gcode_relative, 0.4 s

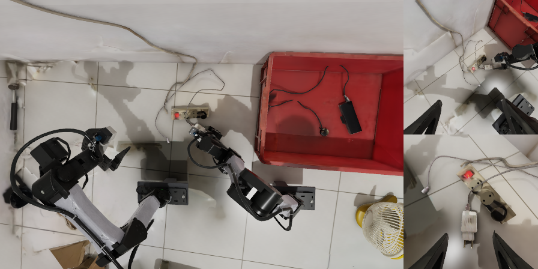R 264 104 98, 39 55 -74, 82 -57 0, 62. L 269 331 457, 45 -41 -79, -67 -74 1, 87. Camera 349 -30 1201, -8 12 -99, 0 -99 -12

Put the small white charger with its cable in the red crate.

T1 G91 G1 X-0.1 Y-0.2 Z0.3 A0.3 B0.0 C-0.1 S61.4
T2 G91 G1 X0.0 Y0.0 Z0.0 A0.0 B0.1 C0.0 S87.8
